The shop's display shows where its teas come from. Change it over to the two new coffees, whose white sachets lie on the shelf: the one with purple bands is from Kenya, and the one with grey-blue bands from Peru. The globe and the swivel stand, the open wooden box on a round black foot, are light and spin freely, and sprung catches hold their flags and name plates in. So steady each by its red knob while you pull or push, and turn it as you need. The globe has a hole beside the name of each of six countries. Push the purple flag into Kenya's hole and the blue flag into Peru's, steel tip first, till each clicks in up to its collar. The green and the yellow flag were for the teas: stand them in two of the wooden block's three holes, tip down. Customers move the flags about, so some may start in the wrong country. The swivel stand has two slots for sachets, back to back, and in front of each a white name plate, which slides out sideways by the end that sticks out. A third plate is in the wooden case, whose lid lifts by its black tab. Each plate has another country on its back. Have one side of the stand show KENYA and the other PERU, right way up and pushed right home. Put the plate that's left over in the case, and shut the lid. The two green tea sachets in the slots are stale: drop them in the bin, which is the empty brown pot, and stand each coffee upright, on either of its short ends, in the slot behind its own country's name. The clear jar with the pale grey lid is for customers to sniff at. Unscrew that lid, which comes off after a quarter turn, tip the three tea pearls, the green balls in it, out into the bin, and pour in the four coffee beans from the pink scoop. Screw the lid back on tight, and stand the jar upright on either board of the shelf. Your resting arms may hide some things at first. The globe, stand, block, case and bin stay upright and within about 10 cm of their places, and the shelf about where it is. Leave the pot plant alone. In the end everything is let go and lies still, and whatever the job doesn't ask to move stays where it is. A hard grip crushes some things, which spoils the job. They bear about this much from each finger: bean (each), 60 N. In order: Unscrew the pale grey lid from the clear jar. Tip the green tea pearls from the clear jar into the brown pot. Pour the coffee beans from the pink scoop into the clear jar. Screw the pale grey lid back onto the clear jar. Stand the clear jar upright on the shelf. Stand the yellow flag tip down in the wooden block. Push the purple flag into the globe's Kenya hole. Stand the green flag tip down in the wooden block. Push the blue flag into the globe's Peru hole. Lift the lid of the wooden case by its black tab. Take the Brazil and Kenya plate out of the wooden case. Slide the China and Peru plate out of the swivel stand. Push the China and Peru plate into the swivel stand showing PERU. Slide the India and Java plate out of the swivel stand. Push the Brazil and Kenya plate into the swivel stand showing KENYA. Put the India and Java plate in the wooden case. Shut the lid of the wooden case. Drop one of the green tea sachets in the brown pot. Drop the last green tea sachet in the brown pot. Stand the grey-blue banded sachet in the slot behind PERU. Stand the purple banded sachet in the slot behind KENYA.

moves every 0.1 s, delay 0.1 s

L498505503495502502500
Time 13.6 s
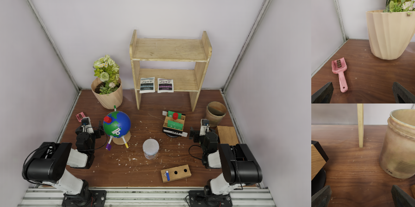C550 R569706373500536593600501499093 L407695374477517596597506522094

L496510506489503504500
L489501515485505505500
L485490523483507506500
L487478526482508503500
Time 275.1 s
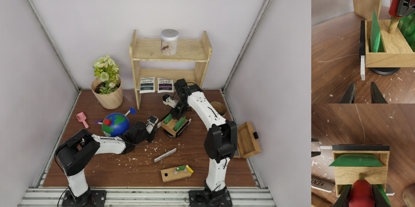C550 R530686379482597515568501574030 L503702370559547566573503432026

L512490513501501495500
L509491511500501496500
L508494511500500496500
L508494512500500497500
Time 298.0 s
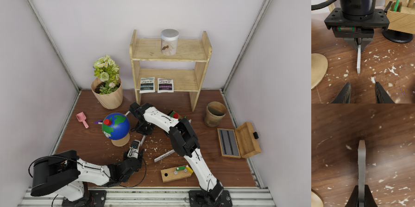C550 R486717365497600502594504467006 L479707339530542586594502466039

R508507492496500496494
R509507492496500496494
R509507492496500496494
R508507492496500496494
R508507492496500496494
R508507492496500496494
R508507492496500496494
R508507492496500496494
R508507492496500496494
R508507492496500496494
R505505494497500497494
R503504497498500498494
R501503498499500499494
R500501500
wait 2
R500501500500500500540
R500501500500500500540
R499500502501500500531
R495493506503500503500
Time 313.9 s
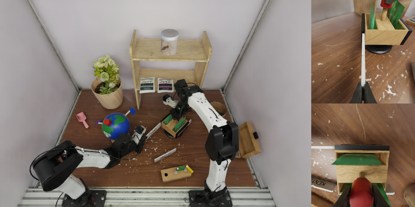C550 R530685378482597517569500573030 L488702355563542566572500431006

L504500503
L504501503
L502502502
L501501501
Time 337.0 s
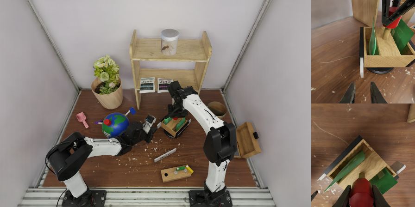C550 R531685378498597525600501504030 L501697367562544565572500431025

R499500497 L503502506
R499500497 L501501504
R500500497 L499501503
R501500498 L498501502
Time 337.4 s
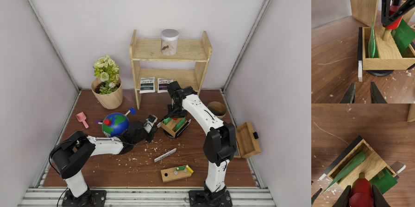C550 R530685378499597525600501503030 L502698368563544564571501430025

R502500498 L498501502
R502500499 L498501502
R502500499 L498501502
R502500499
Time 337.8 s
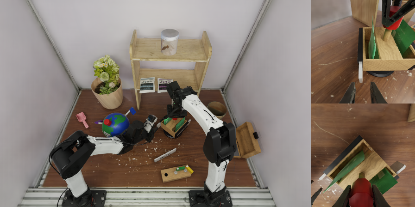C550 R530685378499597525600501503030 L502698368563544564571501430025

R502500499
R502500499
R502500499
R502500499
R502500499
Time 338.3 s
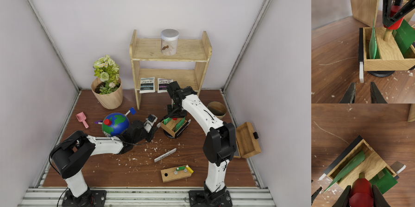C550 R530685378499597525600501503030 L502698369562544564571502430025

R502500499
R502500499
R502500499
R501500499 L503501504501499498500
R501500499 L506502508501499497500
R501501499 L509504510501499496500
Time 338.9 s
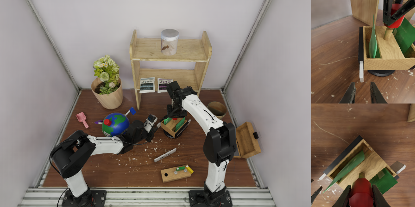C550 R530685378499597525600501503030 L502699369562545564571502430025

R501500499 L509502511502499496500
L509498510502499495500
L508496509502499495500
L506495508502499495500
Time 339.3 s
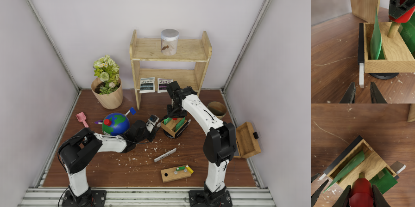C550 R530685378499597525600501503030 L504702371562546564571502430025

L506496507501499496500
L506498507501499496500
L507498507501499497500
L505498505501499497500
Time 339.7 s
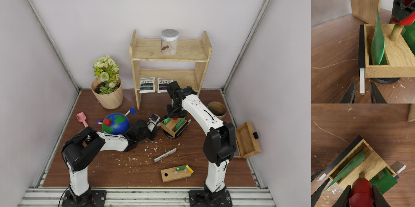C550 R530685378499597525600501503030 L505703373562545564571501430025

L503496503501499497500
L502495502501499497500
L502494502501499497500
L502494502501499497500
L502495502501499497500
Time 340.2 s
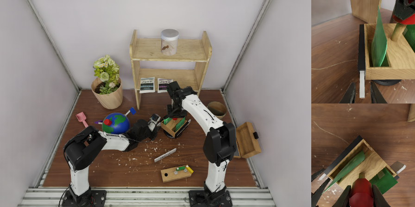C550 R530685378499597525600500503030 L506704374562545564571501430025

L501495501
L501497501
hold
hold
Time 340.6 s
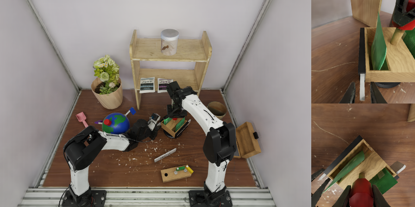C550 R530685378499597525600500503030 L507702375563543565572500430025

hold
hold
L499502499
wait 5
L500501499499500500474
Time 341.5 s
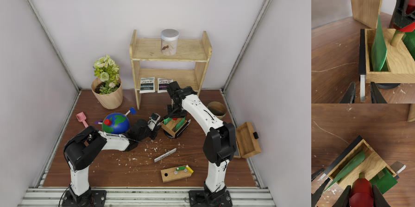C550 R530685378499597525600500503030 L507702375563542565572500431025

L500501499499500500475
L500501499499500500490
L500501499499500501494
L499501499500500501494
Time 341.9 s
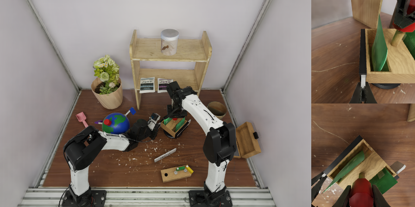C550 R530685378499597524600500503030 L507702375563542565572500431006

L499501499500500501494
R507512495496501497490 L498505498498500502494
R514524490491502493490 L497509496497501503494
R519534486487503490490 L495513494496501504494
R523543482484504487490 L493517492495500505494
R524542486486504487490 L491519491494500506494
R525540489488505486490 L490522489494500507494
R525540489488505486490 L487522487494500507494
R526540490488505486490 L485522484493500506494
R524541488487504487490 L481521481494501506494
R521540486487504487490 L479519478494501506494
R521541486486503488490 L476518475494500506494
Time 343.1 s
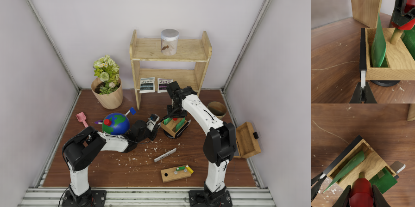C550 R530685377499597524600500503030 L505702373563541566572499431006

R520541485486503488490 L475517474494500506494
R519541484485503488490 L473516472495500506494
R518542482485502489490 L472515471495500505494
R515542479483501490490 L472512471496500504494
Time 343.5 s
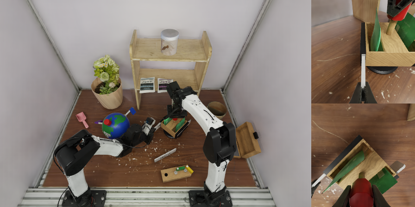C550 R530685377499597524600500503030 L499702367563541565572499431006

R513543476482500491490 L473508472497500503494
R510543474481500492490 L474506473498500502494
R508544473480499493490 L475503474
R506536478484499494490 L480501478499500501494
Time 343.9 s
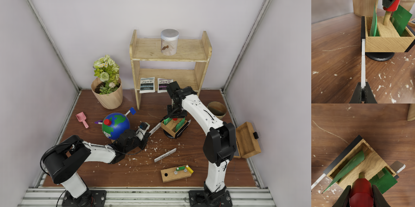C550 R530685377499597524600500503030 L492702359563542565572499430006

R504530483487499495490 L485500483
R503526486489499496490 L490500488500500501494
R502523489491499497490 L492498491
R502519490492499497490 L494496493
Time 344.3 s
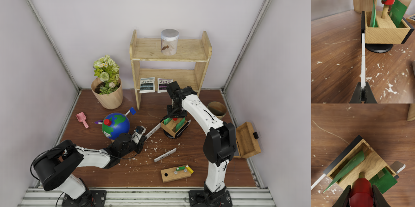C550 R530685377499597524600500503030 L487703354563544564572499430006

R502517492494499498490 L496493495
R501514493495499498490 L497492497
R501512494496499498490 L497493497
R501509496497500499490 L497494496
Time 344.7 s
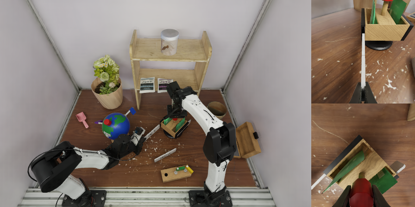C550 R530685377499597524600500503030 L486704353563544564572499430006

R500507497498500499490 L496493496
R500506497 L497493497
R500506497 L498492498
R500507497 L499492499
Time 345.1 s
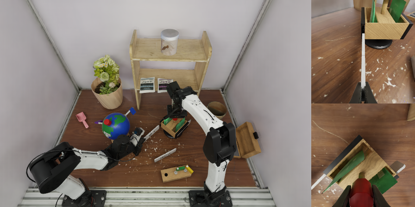C550 R530685377499597524600500503030 L485704352562545564572500430006

R500506497 L499493499
R500507497 L499493499
R500506497 L499494499
R500506498 L499496500
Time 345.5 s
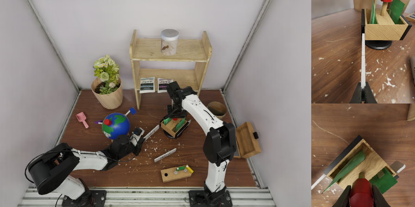C550 R530685377499597524600500503030 L485703352563544565572500430006

R500506498 L500498500
R501506498
R501506498
R501506498
R501506498
R501506498
R501506499
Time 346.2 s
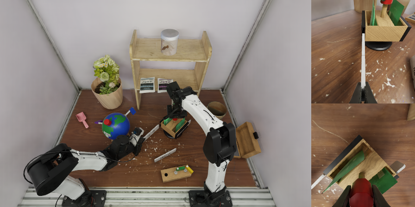C550 R530685377499597524600500503030 L485702352563543565572500431006

R500506499
R501506499
R501506499 L504499496501504498494
R500506499 L507499491503508497494
R500506499 L511505479503514497494
R500506499 L514511472503518497494
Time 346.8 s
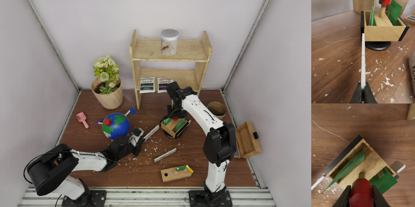C550 R530685377499597524600500503030 L485702351565542564571500429006

R500506499 L514511475503517498494
R500505499 L513513478502515499494
R500505499 L513510483502513499494
R500506499 L512509485501512499494
